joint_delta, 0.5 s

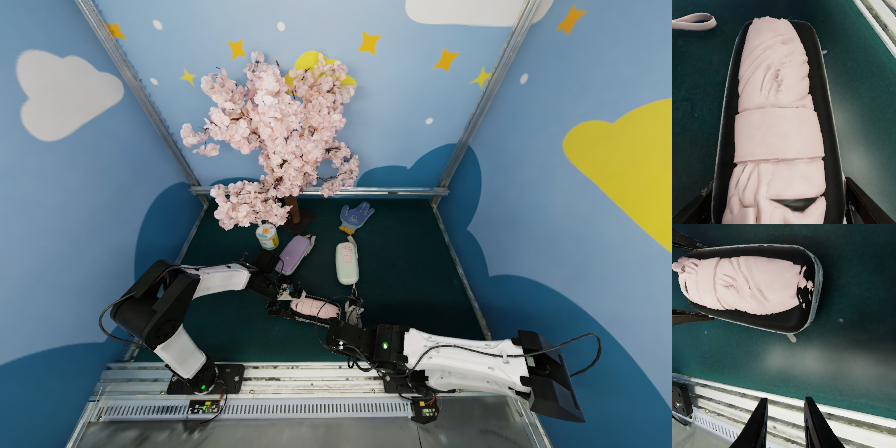R joints 79 61 32 -31 10 82, 94 -71 86, 29 41 -87, -10 -89 -45, 27. L joints -26 102 45 -21 45 76, 211 66 30, -20 -71 -68, -96 28 -1, 80. Camera -52 -54 803, 63 -2 -78, -1 -100 2

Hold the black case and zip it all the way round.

R500500500500500500501 L490518493511508488459
